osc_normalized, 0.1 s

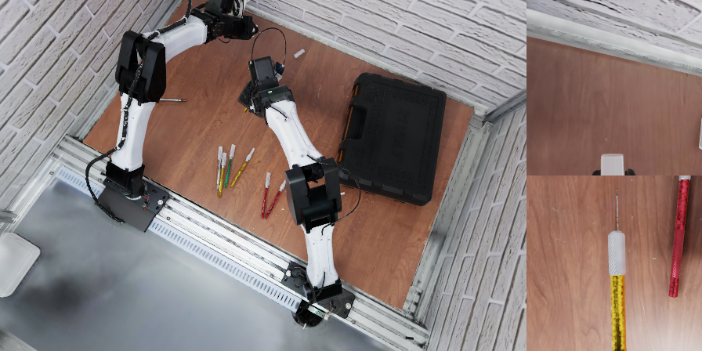R 393 116 94, 27 48 -84, 4 -87 -48, 6. L 634 241 76, 69 -29 -67, 3 -90 43, 12. Camera 11 -130 908, 23 12 -97, 47 -88 0

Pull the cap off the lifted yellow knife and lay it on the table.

[0.002, 0.002, 0.002, 0.000, 0.000, 0.000, 1.00, 0.045, 0.098, -0.016, 0.128, -0.025, 0.008, 1.00]
